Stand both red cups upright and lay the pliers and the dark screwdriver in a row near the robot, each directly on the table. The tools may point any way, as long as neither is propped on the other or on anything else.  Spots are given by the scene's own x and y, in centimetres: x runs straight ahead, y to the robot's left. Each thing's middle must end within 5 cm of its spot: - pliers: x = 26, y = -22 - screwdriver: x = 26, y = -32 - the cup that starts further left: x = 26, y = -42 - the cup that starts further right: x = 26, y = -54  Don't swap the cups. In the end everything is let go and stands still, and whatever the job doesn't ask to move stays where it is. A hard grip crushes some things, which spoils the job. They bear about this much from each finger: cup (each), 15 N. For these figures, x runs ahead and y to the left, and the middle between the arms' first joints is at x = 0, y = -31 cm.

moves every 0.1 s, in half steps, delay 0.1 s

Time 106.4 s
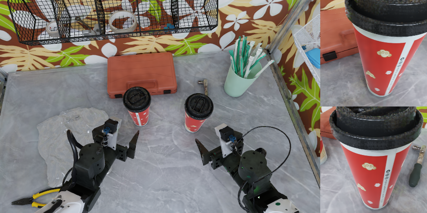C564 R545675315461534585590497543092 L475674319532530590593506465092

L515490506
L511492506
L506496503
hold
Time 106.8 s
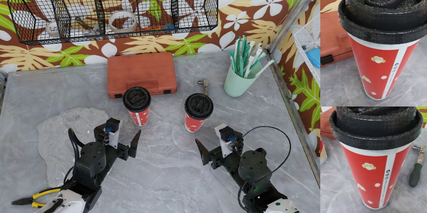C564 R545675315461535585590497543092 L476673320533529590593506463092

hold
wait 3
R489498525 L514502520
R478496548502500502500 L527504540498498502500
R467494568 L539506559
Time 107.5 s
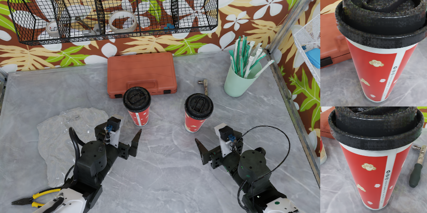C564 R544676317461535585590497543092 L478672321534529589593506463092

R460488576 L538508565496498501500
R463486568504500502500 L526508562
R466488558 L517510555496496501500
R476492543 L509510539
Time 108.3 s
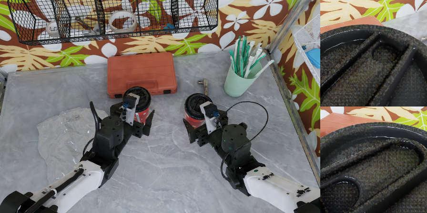C564 R535675333460534585590496544092 L487672337536528589592506461092

R495500509 L497502510
R497502508498502500495 L495504505498496500495
R497504506498502500495 L495504505498496500495
R499504504498502500495 L494506503498496500495
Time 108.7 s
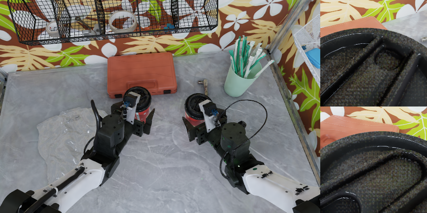C564 R535675334460533585590496544088 L487672338535528589592506461089

R499504504498502500495 L494506503498496500495
R499502504498502500495 L494506501498498500495
R499500504498502500495 L496506501498498500495
R500502502498502500495 L498506500498498500495
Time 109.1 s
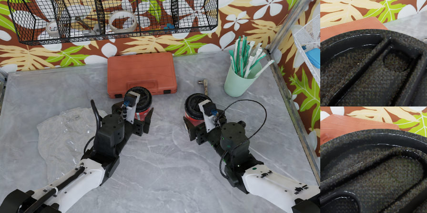C564 R535675334460533585590496544081 L487672339535528590592507462082

R500502500498502500495 L498506500498500500495
R498502500498500502495 L500504500498500500495
R498504500498500502495 L500502498498500500495
R498502498 L500502500500500500495
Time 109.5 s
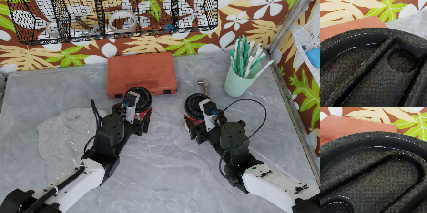C564 R535675335461533586590496543077 L487672339534528590593507463078

R498502498498500500508
R499506496496500499500 L500504498498500500508
R499508496494500499500 L499506496
R501498492492498497500 L499494496496500501500
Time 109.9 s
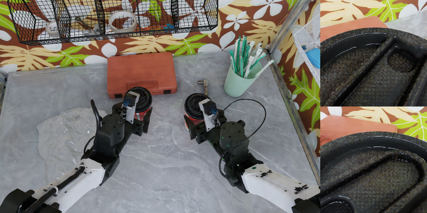C564 R535675335461534586591497542077 L486672339534528590593507463077

R501490490490498497500 L499484494494500503500
R501462492496498499500 L499458496498500502500
R501434494502498502500 L499434496502500500500
R500436498508500503500 L499434494
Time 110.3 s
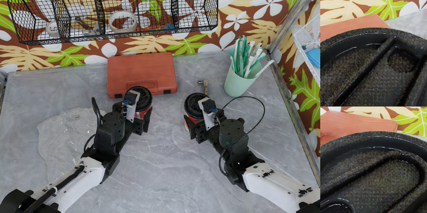C564 R535675334462539584591497542077 L487672339534531589593506463077

R498436502511500506500 L499434496506500497500
R497438508515498506500 L502434500511500495500
R497436510517498508500 L502434502513500496500
R497436510519498509500 L502434502515500494500
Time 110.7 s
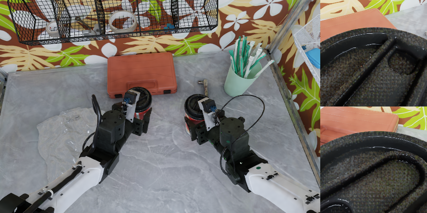C564 R535675333462543582590497543077 L486672338533535588593506463077

R499436510519500509500 L502434502515500494500
R497440510519500507500 L502436502515500494500
R499450510515500506500 L503440504517500494500
R499466510511500506500 L503450506515500494500
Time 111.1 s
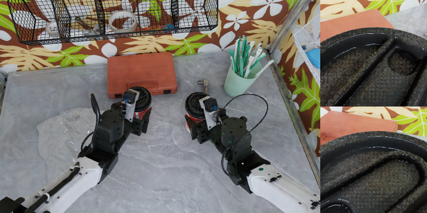C564 R535670333462539584590497543077 L486669338533535588593506463077

R499478508508500503500 L503468506511500495500
R499488506 L505482507508500497500
R500494502 L503490504
L503492504
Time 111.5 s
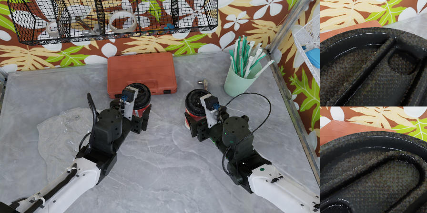C564 R535667334461535585590497543077 L486665338534531589593506463077

L502496502
hold
hold
L500504500
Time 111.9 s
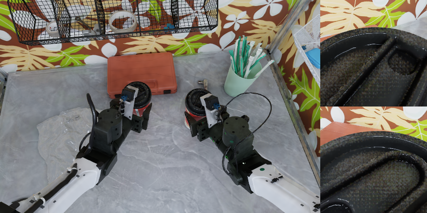C564 R535667334461535585590497543077 L486664338534528590593506463077

L500506500
L500506500
L500506500
L500506500
L500504500
L500504500
R510502483500494500500 L516506482498504502500
R520504466500488500500 L533506462498508500500
R527506447500482498500 L548506442498512500500
R532518438499478496500 L550506428498514502500
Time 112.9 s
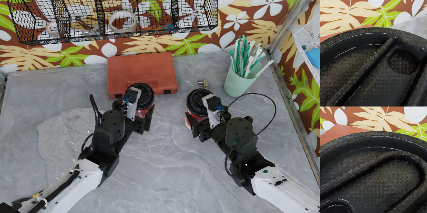C564 R536665332458533585589498545077 L490664336536529589592506460077

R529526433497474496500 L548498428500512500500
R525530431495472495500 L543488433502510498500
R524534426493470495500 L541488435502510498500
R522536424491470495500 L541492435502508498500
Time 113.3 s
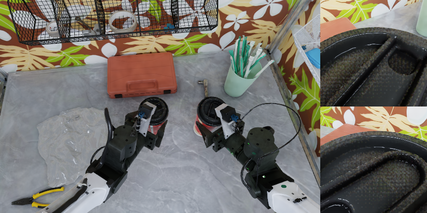C564 R542662325451530582585496552077 L500665324545530584587507451077

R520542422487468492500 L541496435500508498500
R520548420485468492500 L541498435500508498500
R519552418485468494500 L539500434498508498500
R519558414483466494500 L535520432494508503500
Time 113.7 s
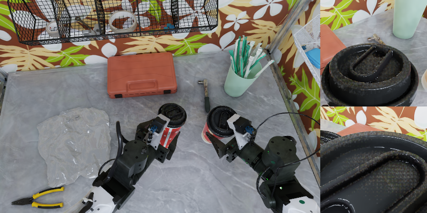C564 R548660317443528577579493561077 L510660315552524582583507445076

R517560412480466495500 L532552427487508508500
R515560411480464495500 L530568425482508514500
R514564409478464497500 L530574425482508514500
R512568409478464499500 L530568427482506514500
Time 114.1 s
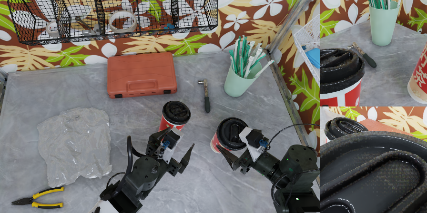C564 R554661308436528572572489568077 L520657304559520578579506439076

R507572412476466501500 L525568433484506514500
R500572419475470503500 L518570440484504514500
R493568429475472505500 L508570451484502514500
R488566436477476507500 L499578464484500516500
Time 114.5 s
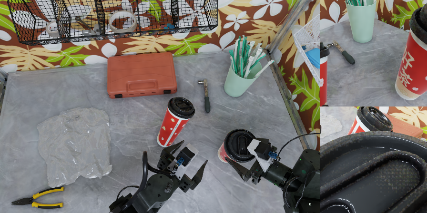C564 R558664301431531565565487575077 L528658294564520574575505434076

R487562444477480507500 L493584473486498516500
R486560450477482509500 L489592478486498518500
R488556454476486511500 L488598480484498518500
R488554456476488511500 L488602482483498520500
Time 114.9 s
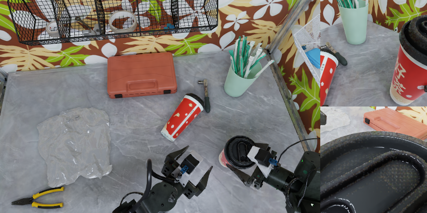C564 R558667298428532562561485578077 L531658291566517573574505433076

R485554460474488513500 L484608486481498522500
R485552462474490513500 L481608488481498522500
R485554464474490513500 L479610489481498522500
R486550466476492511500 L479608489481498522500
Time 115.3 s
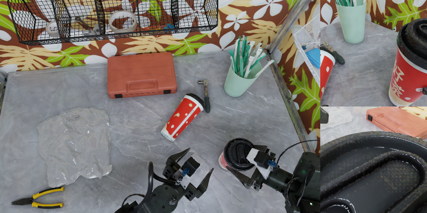C564 R558670297427533560559486579077 L532660290566517573574504432076

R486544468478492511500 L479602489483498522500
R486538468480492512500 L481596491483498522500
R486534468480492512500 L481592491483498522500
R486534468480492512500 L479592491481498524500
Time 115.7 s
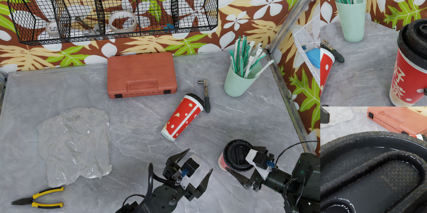C564 R558671297427534560559487579077 L532662290566517573574504432076

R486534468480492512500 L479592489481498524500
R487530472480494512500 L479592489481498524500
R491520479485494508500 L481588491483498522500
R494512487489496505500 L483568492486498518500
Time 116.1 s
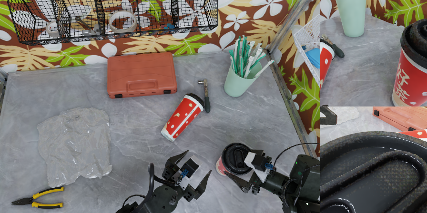C564 R557674294425534556558492581077 L531666289565521573573505432076

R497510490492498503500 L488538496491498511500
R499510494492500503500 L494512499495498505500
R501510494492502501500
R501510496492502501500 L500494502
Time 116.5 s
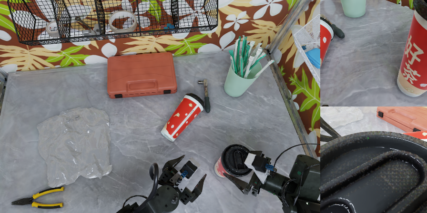C564 R556674293423533555556494583077 L529674288563530571574506432076

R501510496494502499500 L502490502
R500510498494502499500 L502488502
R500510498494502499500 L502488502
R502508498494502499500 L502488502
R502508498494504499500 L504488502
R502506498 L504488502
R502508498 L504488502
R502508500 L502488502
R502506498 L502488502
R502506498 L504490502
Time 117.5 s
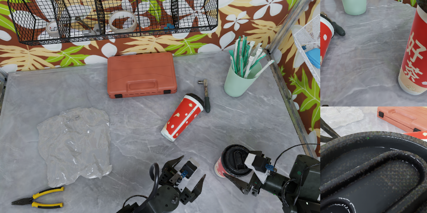C564 R556674293423533554556494583077 L529675288563531572574506433076

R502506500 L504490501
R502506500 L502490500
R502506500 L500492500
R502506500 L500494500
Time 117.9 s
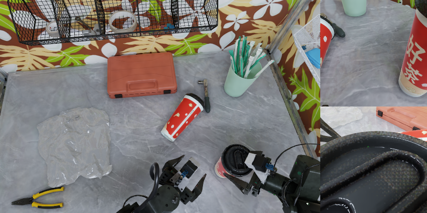C564 R557675293424534555557495582077 L529674288563530572574506433076

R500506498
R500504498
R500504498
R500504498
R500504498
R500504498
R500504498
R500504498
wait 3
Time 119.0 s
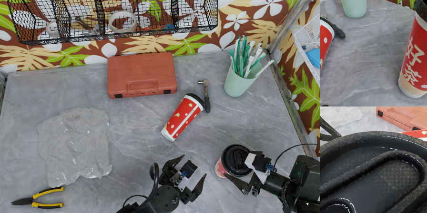C564 R557675293424534555557495582077 L529673288563530572574506433076

hold
hold
R500502500500500500514
R500502500500500500514
R499490504504498501508
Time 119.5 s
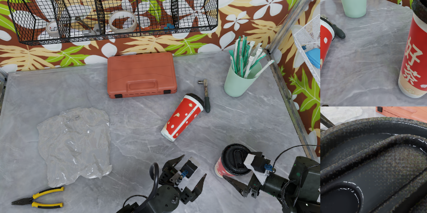C564 R557678292425537554558499581086 L529673288563530572574506433076

R500468516516496500500
R500468518518496500500
R500468518518496500500
R504474497514490500500 L476504497492488497500
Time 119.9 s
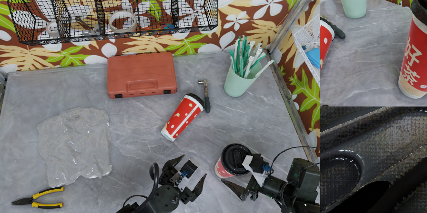C564 R557680291425538553558502581090 L529673288563530572574506433076

R510482473510486501500 L453508492485478492500
R522488458502490502500 L429514487477466491500
R525496451494494503500 L415528483471460492500
R523488448484502502500 L412538483467458494500
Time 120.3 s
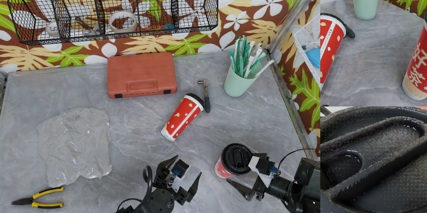C564 R561677290425538554558498582090 L523670288557529577580498441076

R521480448478506501500 L408548480462456495500
R518466442468514498500 L406552478460456495500
R518460440460522495500 L404554478460454495500
R519450444455528490500 L402556477460454497500
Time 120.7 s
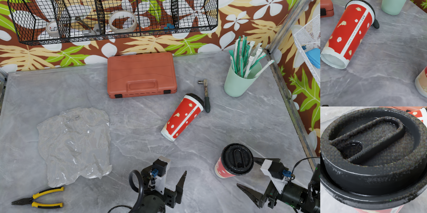C564 R567672285430543557564502577090 L511670286544535583590484459076

R521446450453534488500 L398558477460454499500
R518442466451540488500 L396558475460454499500
R517442478453546488500 L392560474458454501500
R510452497453552492500 L388562474458452501500
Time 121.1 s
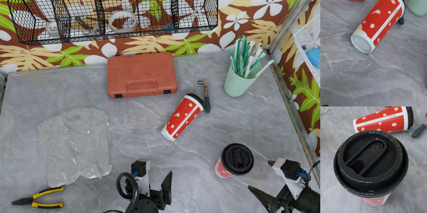C564 R572657281447559562577503564090 L499671283528546584594471484076

R506460515454556494500 L389564472458452501500
R503472539455558502500 L389562468458452501500
R506478559459560505500 L389562466457454503500
R502490581463556509500 L388560463457454503500
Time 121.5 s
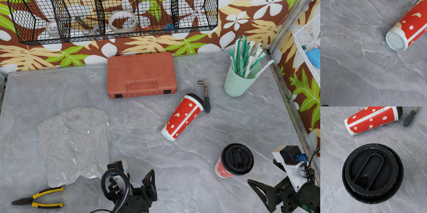C564 R569649282458570558586511550090 L487673282516556581593464507076

R494494592466550512500 L390558462457454503500
R489500597472546513500 L394554460456456500500
R485500599478542513500 L398550459456458498500
R480504594478540513500 L402546459456458496500
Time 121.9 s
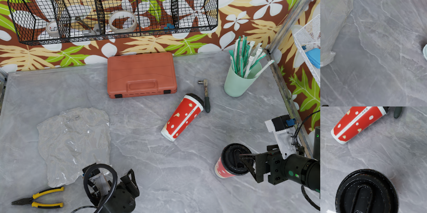C564 R566650293464580549593524528090 L472676280500568574586463534076

R476506592480538512500 L409540458456460494500
R470510589478540511500 L411536458456460494500
R469518585477540509500 L413534456457460492500
R466526578475542507500 L415532455457460492500
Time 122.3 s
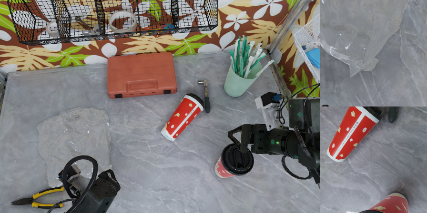C564 R561653305467585541594533508090 L458679278489578561573464558076

R464528576473542505500 L418532451455462492500
R459534569473542503500 L418532449455462490500
R458540563469542502500 L420530449455464490500
R457550551466542500500 L422530448455464488500
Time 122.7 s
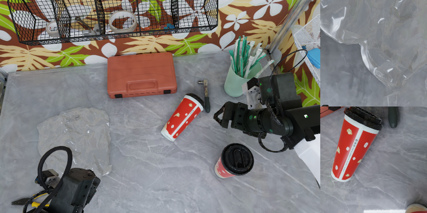C564 R554658317470589534592536487090 L444681276482587547555470578076

R456554545464542497500 L426530448455464488500
R455558537462540495500 L428532446453464488500
R454560528461540493500 L431534443451464486500
R457560523461538493500 L435532443451466486500
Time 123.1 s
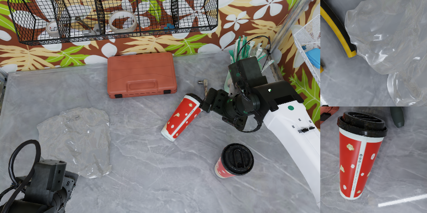C564 R544665325474594523588532465090 L430682273479593531534477591076

R464556515463534491500 L447530445456472484500
R473550507467528492500 L462526449459478487500
R483538504475522491500 L474524450463484487500
R488530502483514492500 L484520454467490490500
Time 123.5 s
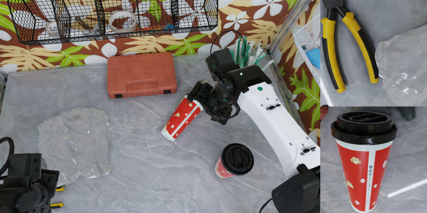C564 R537671329477597511582525448090 L420683271481597516515487598076

R489526505487510492500 L488520456469492490500
R491526505491506493500 L493518459471494490500
R491528505491504493500 L495518461473496490500
R494528503491502493500 L495518461473496490500
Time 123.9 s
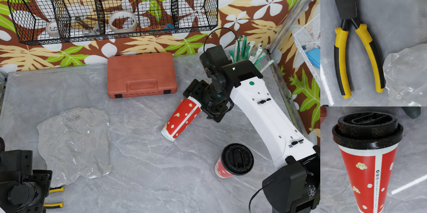C564 R534672331478597509579523443090 L416684270482598510508491599076

R491526505493502493500 L495518461473496490500
R491526505493502493500 L497518461473496490500
R494526499493502493500 L503516462475498493500
R496524498493500493500 L507514463477502493500
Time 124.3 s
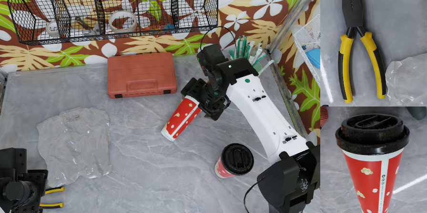C564 R533673333478597508578523442090 L414684269483598507504494600076

R499522494493500493500 L509514463479502493500
R501520494495500493500 L509514465479502493500
R501520494495500493500 L509514465479502493500
R501522492495500493500 L511514465479502493500
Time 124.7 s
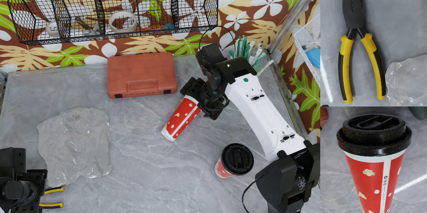C564 R532673333478597507578522441090 L414684269484598506504494600076

R501520494495500493500 L508512469481502493500
R503518494497500494500 L507508475486502496500
R504512497 L504504484492502497500
R504504499 L503502492
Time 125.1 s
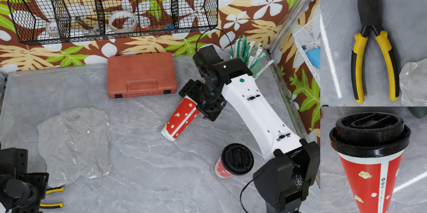C564 R532676333480598506579519441090 L414686266486599499504502600076

L501502496
hold
hold
hold
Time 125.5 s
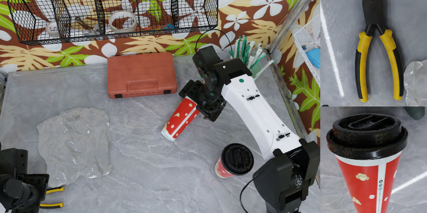C564 R533676332481598505579518441090 L415686265487599498505503600076

hold
hold
hold
R488518517504498502500 L500500500500500500516
R478538533507498505500 L500500500500500500516
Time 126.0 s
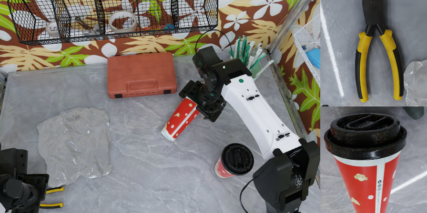C564 R533676332482598505579518441090 L415686265487599498505503600079

R473562537507498505500 L500500500500500500509
R470584532
R475580521502498502500
R476566517502498502500
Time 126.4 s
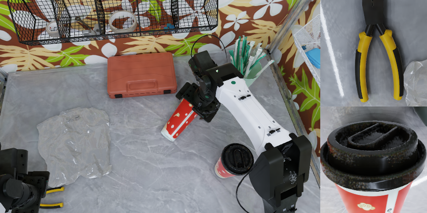C564 R530686335481598506579519442090 L415686265487599498505503600090

R482546514
R487534510502498502500
R489524507
R491518507
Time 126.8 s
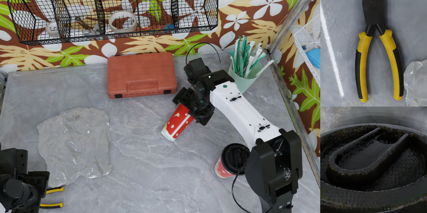C564 R529693336481598505579518442090 L415686265487599498505503600090

R491516505
R492516503
R494512503500500502495
R494510503500500502495
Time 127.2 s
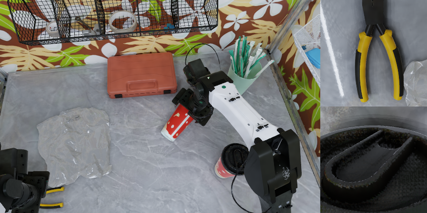C564 R528694336481598505580518442089 L415686265487599498505503600090

R494510503500500502495
R494508503500500502495
R494510503498500500495
R494508501498500500495
